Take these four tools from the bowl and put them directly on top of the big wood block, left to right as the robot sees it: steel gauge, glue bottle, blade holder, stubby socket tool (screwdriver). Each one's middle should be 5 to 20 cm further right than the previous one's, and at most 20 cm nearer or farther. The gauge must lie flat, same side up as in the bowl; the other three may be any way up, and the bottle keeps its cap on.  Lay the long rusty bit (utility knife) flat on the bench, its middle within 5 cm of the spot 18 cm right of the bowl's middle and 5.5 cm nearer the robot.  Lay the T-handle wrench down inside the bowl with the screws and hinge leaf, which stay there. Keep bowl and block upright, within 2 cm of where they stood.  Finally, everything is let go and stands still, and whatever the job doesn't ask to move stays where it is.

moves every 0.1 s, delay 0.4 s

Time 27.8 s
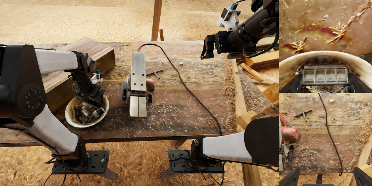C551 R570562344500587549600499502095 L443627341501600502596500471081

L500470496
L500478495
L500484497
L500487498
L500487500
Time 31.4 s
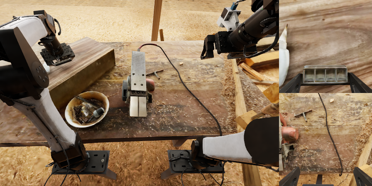C551 R570562344500587549600499502095 L400598382472588539580499560081

L492510504
L492510504
L492509504501498502514
L493509503500498502514
L495507501500499501513
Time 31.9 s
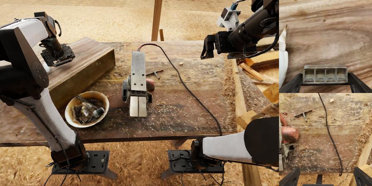C551 R570562344500587549600499502095 L399599382471587539580499560081

L498504501
L499502500
hold
hold
hold
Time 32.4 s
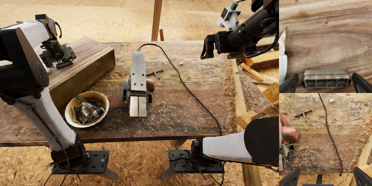C551 R570562344500587549600499502095 L397601383469587540579500562094

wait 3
L501495498
L502490498
L506480492499504500500
L511469487499507500500
L522460475499517499500
L532451463499527498500
L544456449499538496460
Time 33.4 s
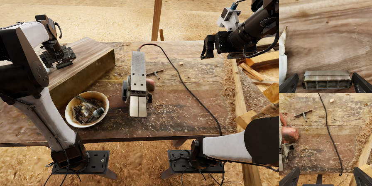C551 R570562344500587549600499502095 L397601383470587538579500562094

L552471439497547495460
L558497435494552493471
L560512437493556492491
L561522439494558492495
L561525440496558492500
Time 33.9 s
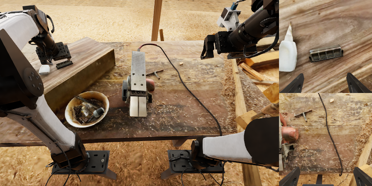C551 R570562344500587549600499502095 L408590367485589542595501532053

L562524440498559492500
L561523440499558491500
L558523443499556491500
L557524445499554490500
L550521455500545491500
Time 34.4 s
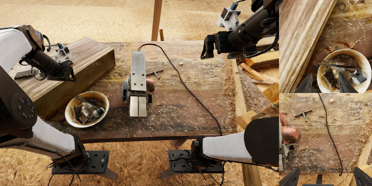C551 R570562344500587549600499502095 L425602345515594530597493475046

L544518463501537491500
L533510477503525493500
L524505488504516494500
L517498497505509495500
L513494500505505495500
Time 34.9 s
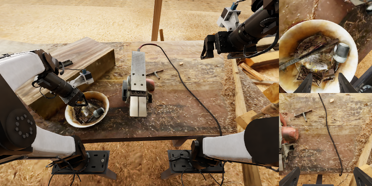C551 R570562344500587549600499502095 L442616325533594508566483427046

L512492499504503494500
L511492498503503494500
L512492497502502494500
L512492497502502495500
L510493496501502495500
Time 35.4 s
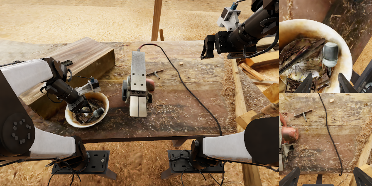C551 R570562344500587549600499502095 L445619323535594505557483420046

L508495495500501496500
L505498495
L502499497
hold
hold
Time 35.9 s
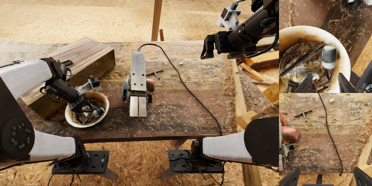C551 R570562344500587549600499502095 L447617323539592507555483418046

hold
hold
hold
L501504501
L503508502
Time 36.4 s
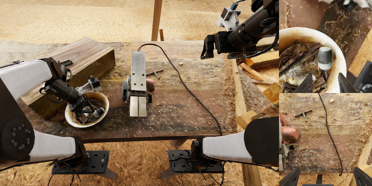C551 R570562344500587549600499502095 L448617322540591506555481418046

L507516502500501501500
L510523504
L511526506
L509527509
L506522510502497501500
L503518509501497501500
L502512506
L501508505
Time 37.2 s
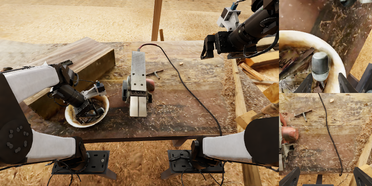C551 R570562344500587549600499502095 L453624321540591504551481416046

L500506505
L499505503
L499505503
L499505502
L499504502500498500460
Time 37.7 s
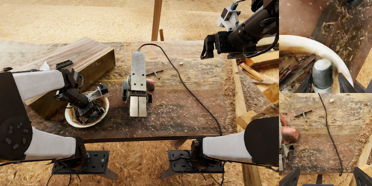C551 R570562344500587549600499502095 L454627323540592505552482417046

L500503501500499501460
L500501500500499501467
L500501500500500500467
L500501499500500500467
L500497499
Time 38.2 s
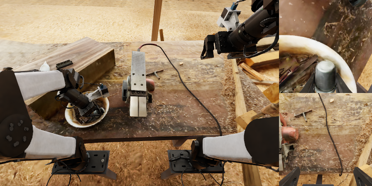C551 R570562344500587549600499502095 L454628323540592506554482417034

L500493499
L500482500
L499471500
L499461500
L499456502
L499463499
L500472496
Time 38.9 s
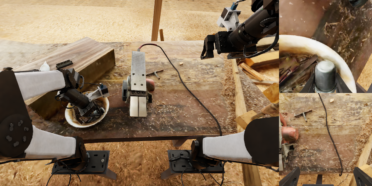C551 R570562344500587549600499502095 L454626323540592505554481418034

L500482495
L500486496
L499488499
L499488501
L499488503
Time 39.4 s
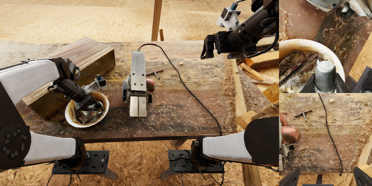C551 R570562344500587549600499502095 L454616323540592505554481418034

L499489503503501501490
L499490503
L499495501
hold
hold
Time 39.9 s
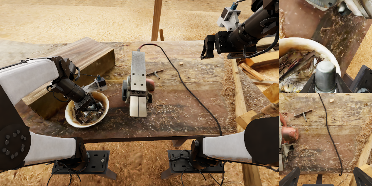C551 R570562344500587549600499502095 L454615323540592505554481418034

hold
hold
hold
L497497507500497501490
L494495514500494501490
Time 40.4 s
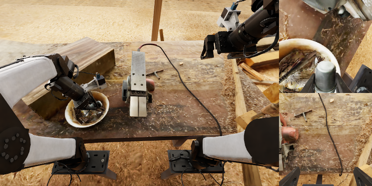C551 R570562344500587549600499502095 L454613323540592506554482418034

L488488530500487502490
L484485542499480503490
L477480557498472504490
L472477566499466504490
L469476572498462504490
L468477571498460504490
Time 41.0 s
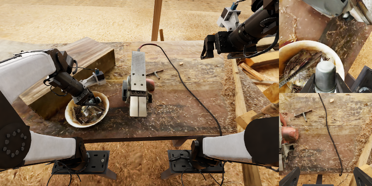C551 R570562344500587549600499502095 L451608333536592512562486423034

L467478571498459505490
L466479569497458505490
L462485567497458504490
L457491565497458504490
L453503559496460504490
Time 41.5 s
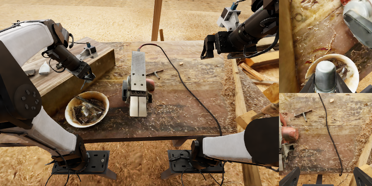C551 R570562344500587549600499502095 L441597359524594525586491450034

L449511555495461504490
L452520542494466504490
L459525531492471503490
L473528513491479502490
L483528505491486501490
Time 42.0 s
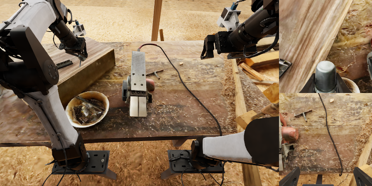C551 R570562344500587549600499502095 L426590388505594533600497493034

L490525496492491500490
L491519499495493501490
L492515501498495501490
L492515502498495501490
L492513503499496501490
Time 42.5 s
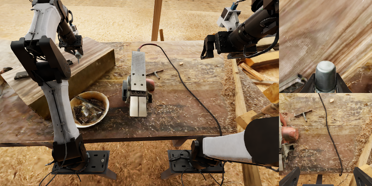C551 R570562344500587549600499502095 L418597395498597526599498515034

L491507505501496502490
L491507506501496502490
L491506506501496502490
L492506505501497502516
L494506504500498501516
